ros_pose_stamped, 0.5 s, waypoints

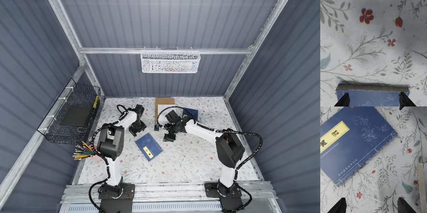R 306 23 96, 9 48 -87, 99 -10 5, 61. L 359 206 47, 0 -2 -100, 68 -73 2, 62. Camera -98 55 913, 63 -1 -78, -1 -100 0
right_pose: {position: {x: 0.3063, y: 0.0232, z: 0.0960}, orientation: {x: -0.713, y: -0.655, z: -0.200, w: 0.151}}
right_gripper: {position: 0.0610}
left_pose: {position: {x: 0.3591, y: 0.2062, z: 0.0473}, orientation: {x: 0.931, y: 0.365, z: -0.003, w: 0.010}}
left_gripper: {position: 0.0619}

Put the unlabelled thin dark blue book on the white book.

right_pose: {position: {x: 0.2461, y: 0.0294, z: 0.0424}, orientation: {x: -0.742, y: -0.646, z: -0.135, w: 0.121}}
right_gripper: {position: 0.0619}
left_pose: {position: {x: 0.3089, y: 0.2344, z: 0.0522}, orientation: {x: 0.763, y: 0.624, z: -0.132, w: 0.105}}
left_gripper: {position: 0.0617}
